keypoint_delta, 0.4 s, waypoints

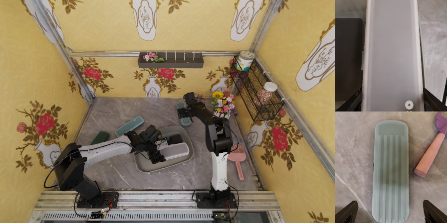R 128 810 654, -10 86 50, 98 1 19, 90. L -35 779 346, 50 86 9, 25 -4 -97, 75. Camera 885, 0 77 64, 100 0 0

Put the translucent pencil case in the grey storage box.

R499521504502493513502493509 L506510507500500523502495494
